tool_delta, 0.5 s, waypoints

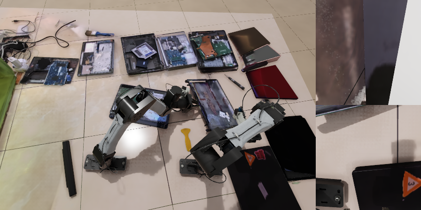R 354 740 249, -1 100 -1, 100 1 5, 30. L 227 831 484, 95 28 12, 27 -96 7, 2. Camera 882, 0 87 50, 100 0 0

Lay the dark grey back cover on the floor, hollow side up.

R500500500500500500499 L498486498508499498512
